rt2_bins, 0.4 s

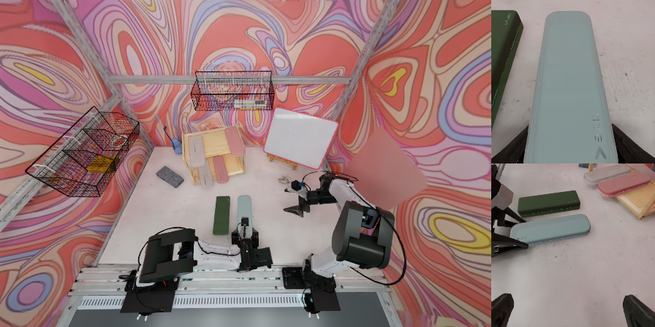R 275 -245 137, 17 83 -53, 98 -22 -2, 92. L 184 -57 17, 81 -1 -59, 0 -100 1, 69. Camera -50 -58 795, 63 -1 -77, -1 -100 0

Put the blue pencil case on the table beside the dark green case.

0 128 128 128 128 128 128 0 128 128 128 128 128 128 180
